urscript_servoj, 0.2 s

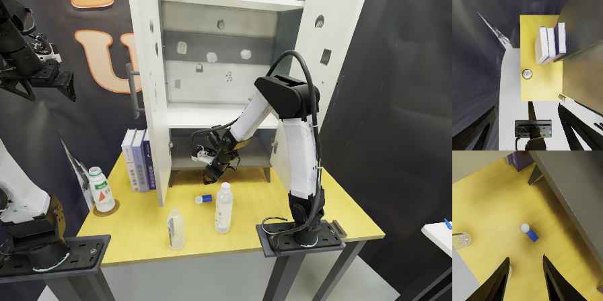R joints 33 112 53 -5 -7 -23, 321 -73 157, 29 34 -89, 84 -54 6, 48. L joints 14 78 98 -85 7 12, 272 357 494, 45 -2 -89, 0 -100 2, 92. Camera -320 -18 683, 84 -15 -52, -14 -99 7
servoj([0.5788, 1.9553, 0.9163, -0.0900, -0.1195, -0.4016]) # right
rq_move(122) # right
servoj([0.2369, 1.3542, 1.7161, -1.4892, 0.1283, 0.2085]) # left
rq_move(0) # left

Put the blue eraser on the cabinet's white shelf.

servoj([0.4753, 2.2143, 1.1073, -0.1492, -0.3583, -0.8515]) # right
rq_move(125) # right
